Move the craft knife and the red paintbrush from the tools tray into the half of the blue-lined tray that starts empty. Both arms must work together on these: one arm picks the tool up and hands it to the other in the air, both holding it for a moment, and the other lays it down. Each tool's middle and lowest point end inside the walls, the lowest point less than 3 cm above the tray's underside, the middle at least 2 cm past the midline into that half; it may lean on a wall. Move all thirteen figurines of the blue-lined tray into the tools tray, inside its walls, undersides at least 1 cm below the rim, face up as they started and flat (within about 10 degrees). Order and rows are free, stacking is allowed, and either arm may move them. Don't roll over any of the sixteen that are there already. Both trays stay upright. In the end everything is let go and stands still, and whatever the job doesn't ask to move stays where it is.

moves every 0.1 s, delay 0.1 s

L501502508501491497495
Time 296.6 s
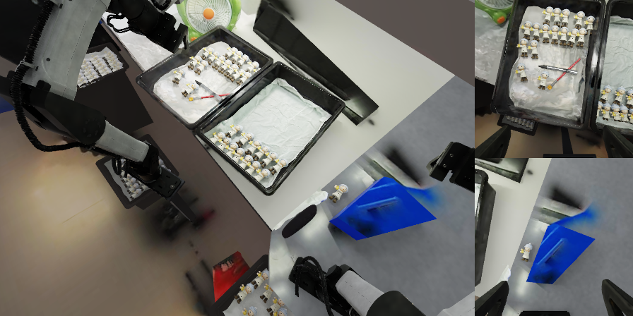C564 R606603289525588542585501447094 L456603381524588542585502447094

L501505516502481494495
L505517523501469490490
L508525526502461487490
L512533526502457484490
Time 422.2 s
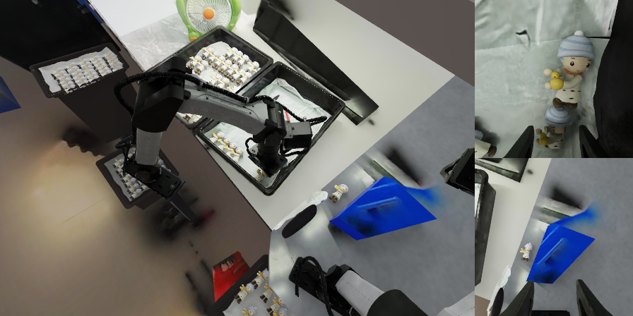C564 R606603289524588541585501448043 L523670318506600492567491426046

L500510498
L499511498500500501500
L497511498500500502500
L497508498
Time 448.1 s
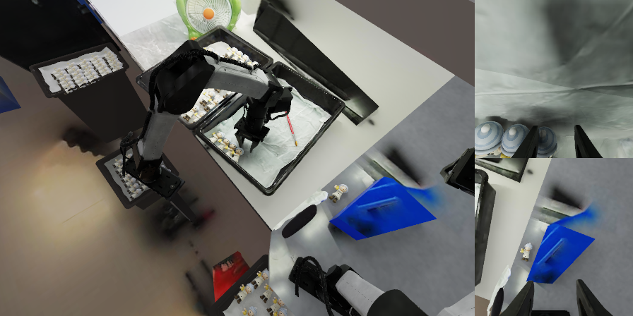C564 R606603289524588541585501448043 L507675340482593469589502455036

L501498501
L502498501
L502498501
L502498501
L501499501
hold
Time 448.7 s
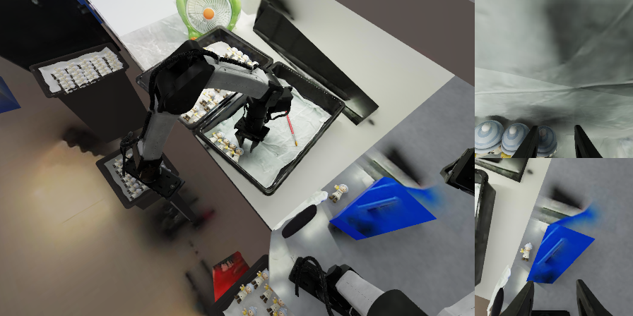C564 R606603289524588541585501448043 L507675340482593469589502455036

L500499498
L499499495
L501499493500499500500
L503499491
L506500491
L508501490500500500500
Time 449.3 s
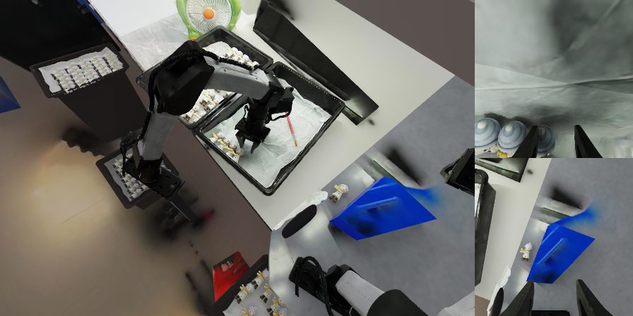C564 R606603289524588541585501448043 L508674339482594469589502455036

L506501491
L503502494
L500504497
L499504498
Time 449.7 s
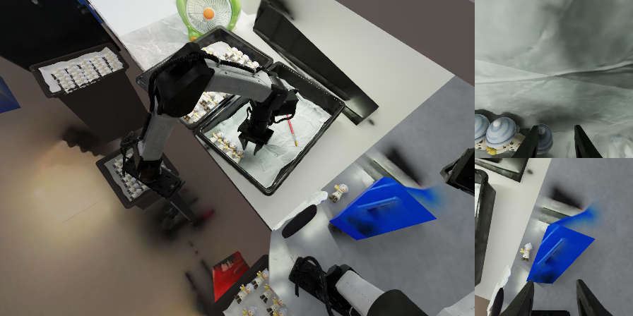C564 R606603289524588541585501448043 L510673337483594471589502454036

L498501502498500502500
L497497506498501504500
L500492509499501503500
L502491509501501502500
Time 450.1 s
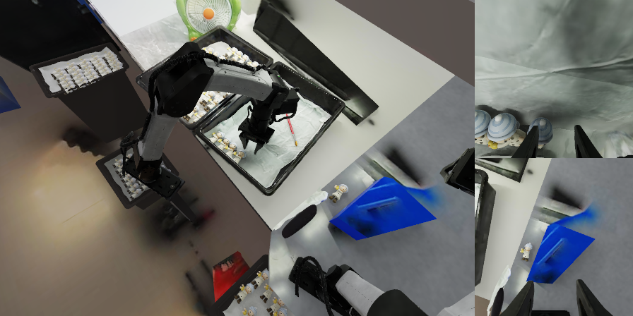C564 R606603289524588541585501448043 L511671337484594471589501454036

L500496511507503497500
L500499513513506493500
L496502510518509489500
L497501508523511484500
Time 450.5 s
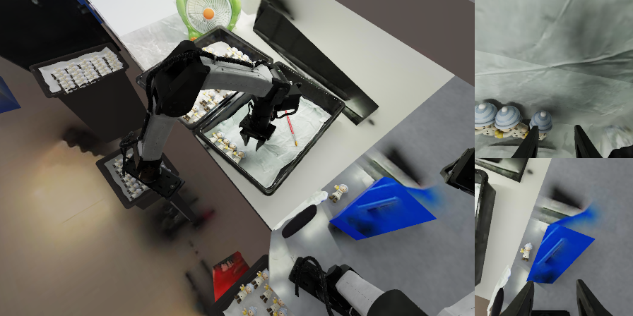C564 R606603289524588541585501448043 L511668338485595474589502454036

L496502502522513484500
L495504501521512484500
L495506502515510489500
L493506502511507493500
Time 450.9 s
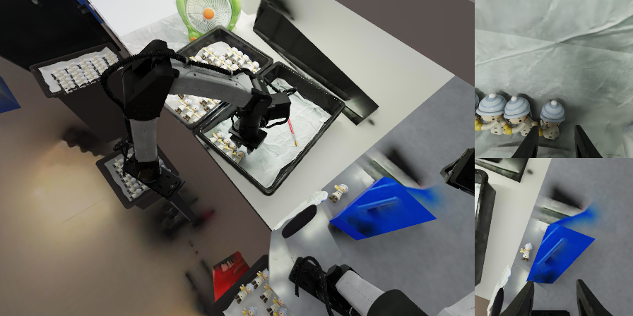C564 R606603289524588541585501448043 L504668334493599492583501444036

L500505506508505494500
L503505507506504495500
L506504508505504495500
L507504508505503496500
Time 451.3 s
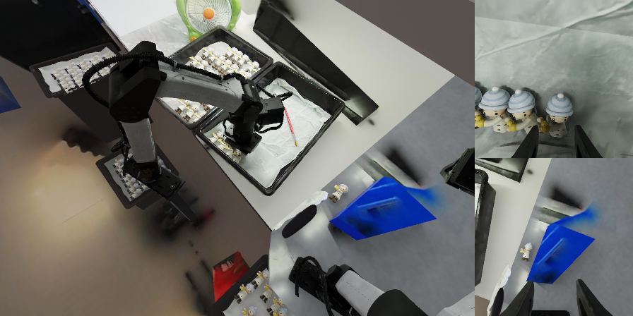C564 R606603289524588541585501448043 L502668333495600495582501443036

L506504508505503496500
L506504508505503496500
L505503507504503497500
L504501505503502497500
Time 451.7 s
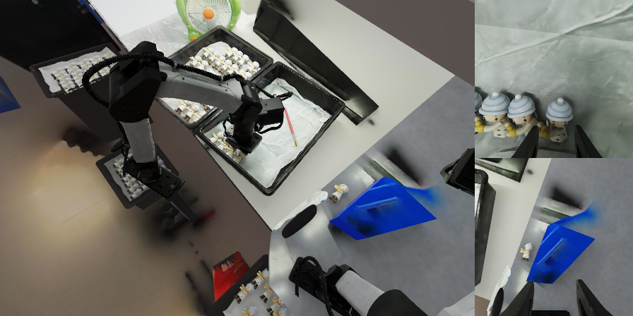C564 R606603289524588541585501448043 L503669335496600497581501441036

L503500503502501498500
hold
hold
hold
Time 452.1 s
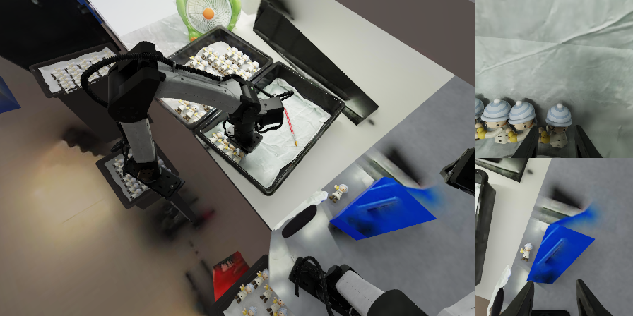C564 R606603289524588541585501448043 L504669336498600499580501440036

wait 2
L499500498500504500500
L500500497500508500500
L500500497500508500500
L501499497500507500500
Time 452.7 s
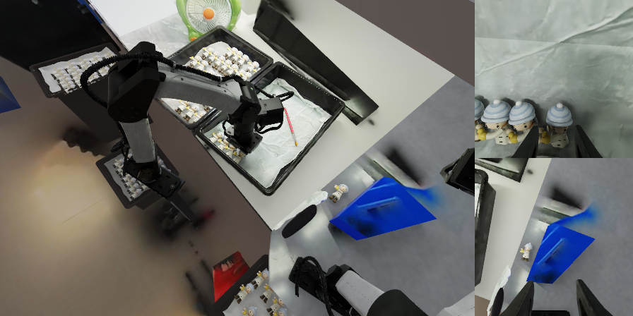C564 R606603289524588541585501448043 L504669335498600499578501437036

L501499498500504500500
hold
L503504499500501499500
L506509500500501498500
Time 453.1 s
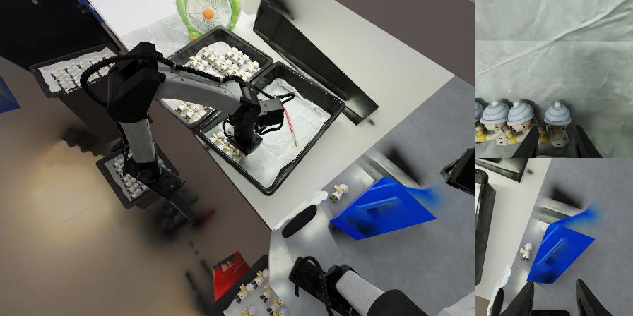C564 R606603289524588541585501448043 L504669335498600500575501434036

L503513499
L499516499499501501500
L498513499
L500509499
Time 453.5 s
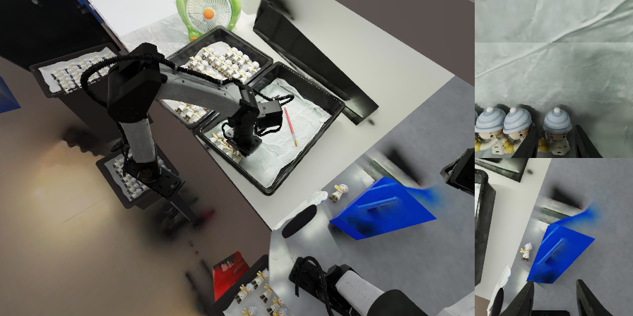C564 R606603289524588541585501448043 L504671335500600500575500434036

L500508499
L499508499
L499508499
L498507499
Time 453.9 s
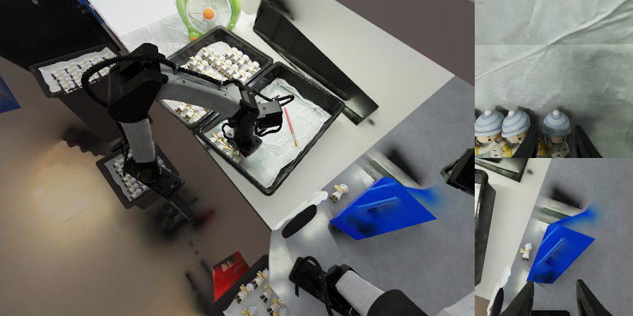C564 R606603289524588541585501448043 L504672335500600500575500433036

L499504499
hold
hold
hold
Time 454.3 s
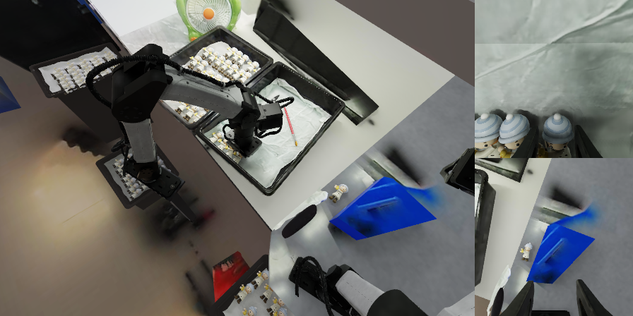C564 R606603289524588541585501448043 L504674335498600500574501433036

L500500499500499500463
L500499499500499500463
L500499500500499500476
L500500500500499500476
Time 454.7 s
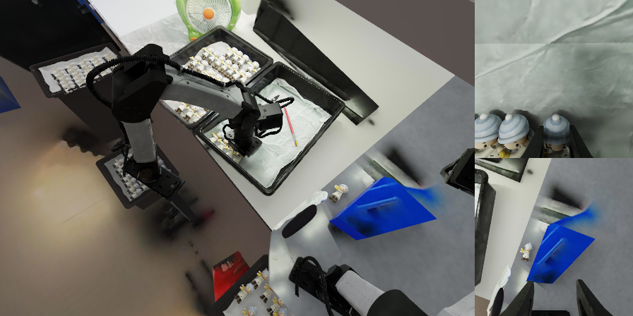C564 R606603289524588541585501448043 L504674335498600499575501433025

L500500500500499500476
L495492499500500503490
L490484499499500506490
L491471500499501507490
L492460501498501507490
L489453506498503505490
L484449509497505505490
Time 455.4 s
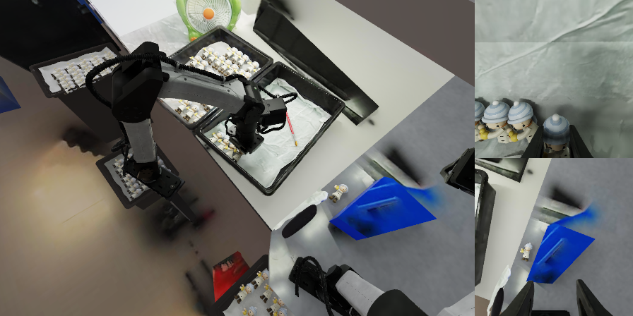C564 R606603289524588541585501448043 L505667335496600499574502433025

L469444519496506503490
L459436528496507501490
L452434534496508498490
L451436535496509496490
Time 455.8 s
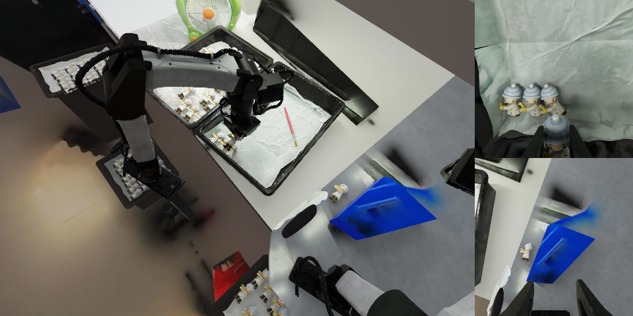C564 R606603289524588541585501448043 L498653343494600497573502432025

L449449538496510495490
L449459541497511494490
L448474545498511494490
L449483547499511493490
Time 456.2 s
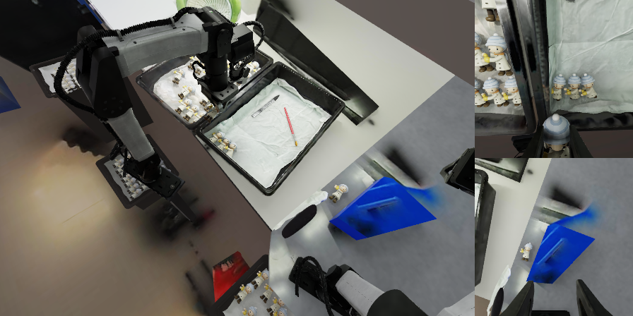C564 R606603289524588541585501448043 L481640363499600495572497431025

L449494548500510493490
L450502549501509492490
L452512548501509493490
L455523549501508494490
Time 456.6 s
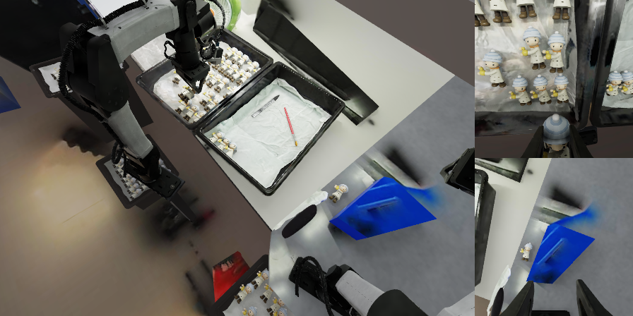C564 R606603289524588541585501448043 L464641377503600495572494431025

L457532547500508495490
L456535546499506495490
L459532544499505495490
L462529544500503495490
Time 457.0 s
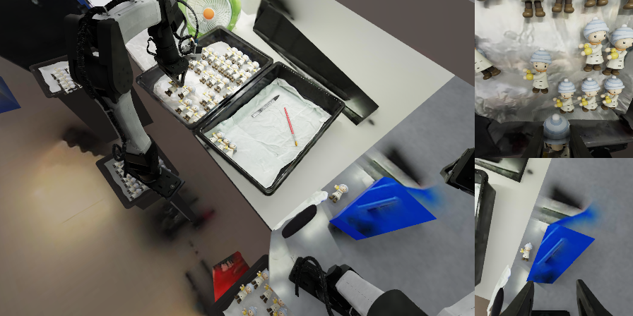C564 R606603289524588541585501448043 L446652391505599490572490432025

L474524539504502496490
L484521533506501496490
L494518519505501496490
L498519510503501497490
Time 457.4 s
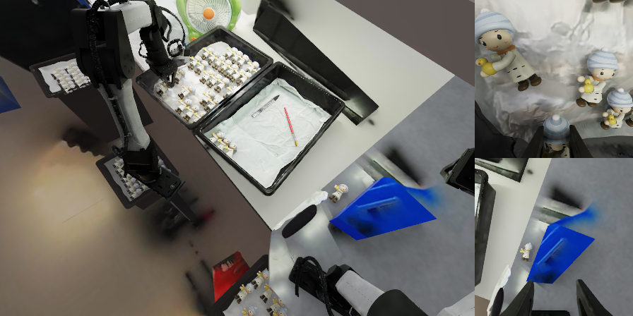C564 R606603289524588541585501448043 L436662401506599489573488433025

L501516501500501497490
L501514495498500497490
L501509497498500497490
L501505498499500497490
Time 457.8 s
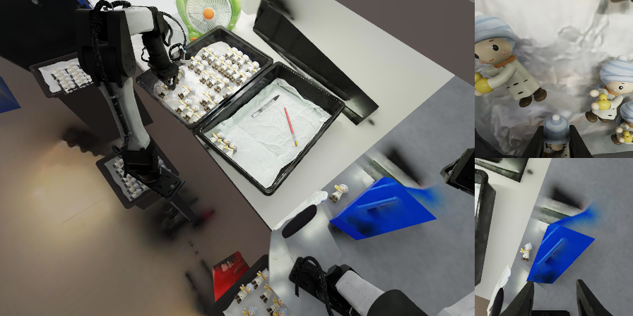C564 R606603289524588541585501448043 L436667401506599489573488433025

L501502499
hold
L501501498
L501501498
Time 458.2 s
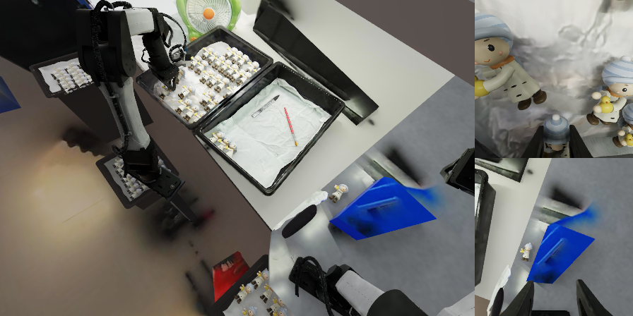C564 R606603289524588541585501448043 L436667401507599489573488433025

hold
hold
hold
hold
